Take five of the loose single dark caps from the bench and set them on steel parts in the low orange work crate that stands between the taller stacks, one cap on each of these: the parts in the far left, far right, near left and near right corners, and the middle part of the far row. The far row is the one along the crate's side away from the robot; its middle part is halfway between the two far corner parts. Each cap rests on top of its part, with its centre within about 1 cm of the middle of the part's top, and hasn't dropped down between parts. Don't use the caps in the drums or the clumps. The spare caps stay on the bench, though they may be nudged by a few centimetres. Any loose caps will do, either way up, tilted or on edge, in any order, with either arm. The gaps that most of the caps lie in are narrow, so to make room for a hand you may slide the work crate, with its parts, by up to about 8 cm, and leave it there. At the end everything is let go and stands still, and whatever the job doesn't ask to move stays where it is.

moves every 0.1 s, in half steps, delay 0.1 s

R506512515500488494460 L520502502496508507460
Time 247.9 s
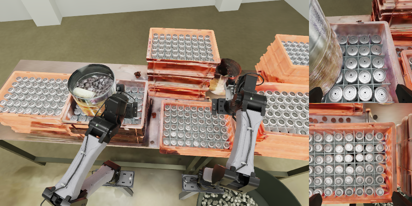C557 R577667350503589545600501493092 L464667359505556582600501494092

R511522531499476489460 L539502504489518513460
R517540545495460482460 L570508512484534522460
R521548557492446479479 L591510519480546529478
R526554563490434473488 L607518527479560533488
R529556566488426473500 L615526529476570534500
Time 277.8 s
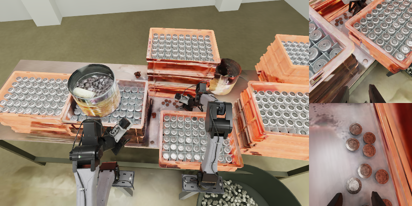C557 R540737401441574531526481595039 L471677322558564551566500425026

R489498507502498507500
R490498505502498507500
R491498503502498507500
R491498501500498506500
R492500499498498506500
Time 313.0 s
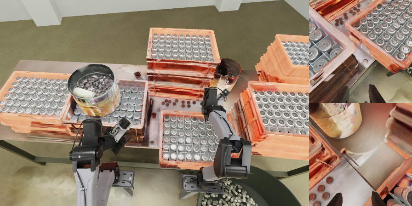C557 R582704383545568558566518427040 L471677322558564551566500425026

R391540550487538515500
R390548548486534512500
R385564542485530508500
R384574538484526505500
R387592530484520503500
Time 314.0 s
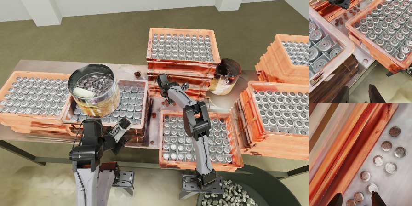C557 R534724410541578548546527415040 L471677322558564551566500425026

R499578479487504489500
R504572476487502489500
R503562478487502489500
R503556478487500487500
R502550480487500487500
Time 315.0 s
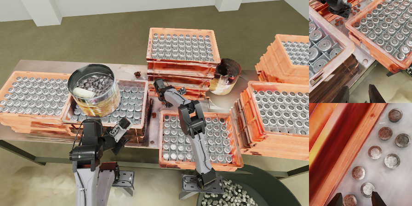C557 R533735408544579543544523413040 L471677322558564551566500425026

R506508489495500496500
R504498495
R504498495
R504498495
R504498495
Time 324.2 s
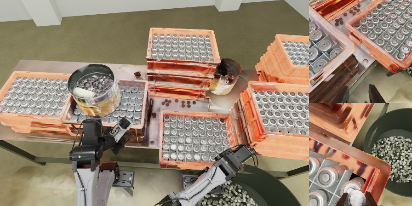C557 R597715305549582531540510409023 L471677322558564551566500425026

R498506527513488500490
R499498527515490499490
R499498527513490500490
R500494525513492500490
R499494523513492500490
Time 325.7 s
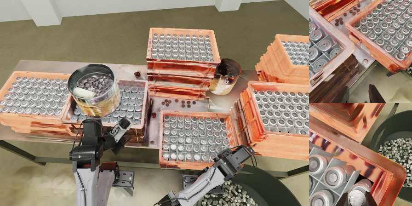C557 R596717309547580538545516412023 L471677322558564551566500425026

R502498501500500500518
R502496501500500500518
R502496501501500498513
R500496500
R500496500
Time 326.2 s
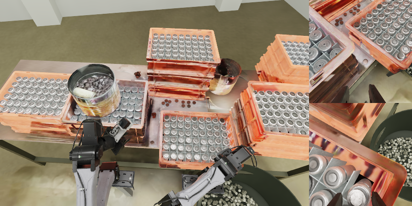C557 R596717309546580538545516412039 L471677322558564551566500425026

R500496500
R501484498500500500500
R499472497
R489452503496494501500
R475448506492486504500
R449446519485466508500
R433448524480454508500
R419448530475442506500
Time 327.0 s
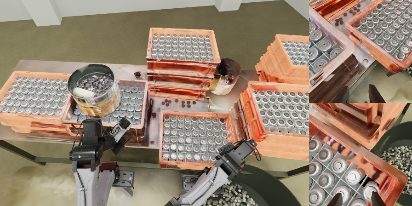C557 R593704314544577546557516419039 L471677322558564551566500425026

R413448528471438505500
R412448524468438502500
R416450519467440498500
R416446519468442496500
R418444517469442492500
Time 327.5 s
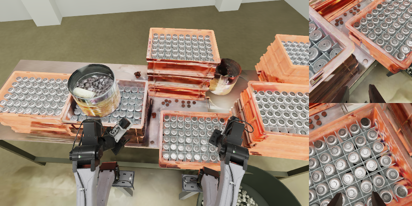C557 R574688327517582555591509459039 L471677322558564551566500425026

R425444516471452491500
R434448514474462489500
R452460505478476489500
R468470500482486490500
R494492487484496491500
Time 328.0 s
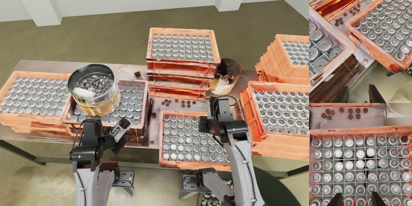C557 R556674336499586551600504494039 L471677322558564551566500425026

R507502477486502491500
R515510473486506491500
R514512477488506492500
R513510479490506492500
R513512481490506492500
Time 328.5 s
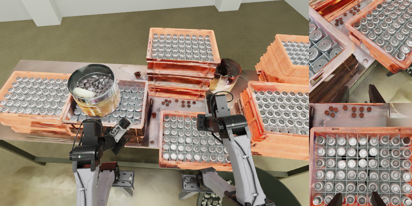C557 R555672336499587549600503496039 L471677322558564551566500425026

R511510485492506493500
R508506490493504496500
R506504496
hold
hold
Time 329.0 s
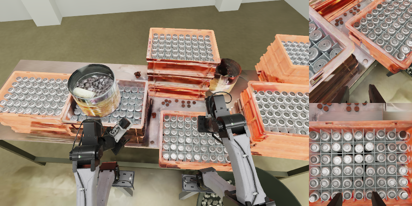C557 R556673334503589545600500494039 L471677322558564551566500425026

hold
hold
hold
hold
hold
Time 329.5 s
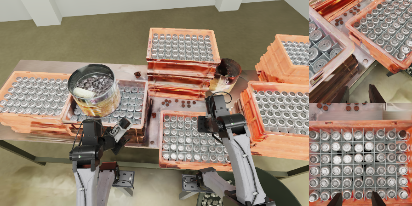C557 R556673334503590544600500494039 L471677322558564551566500425026

hold
hold
hold
hold
hold
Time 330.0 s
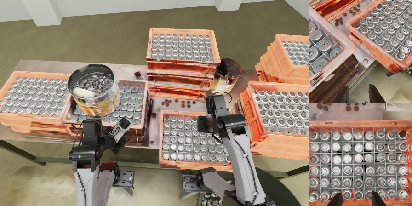C557 R556673334503590544600500494039 L471677322558564551566500425026

hold
hold
hold
hold
hold
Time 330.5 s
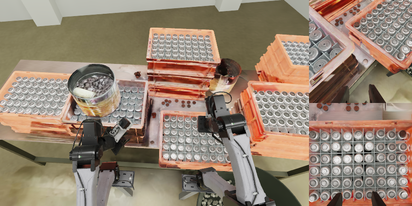C557 R556673334503590544600500494039 L471677322558564551566500425026

done
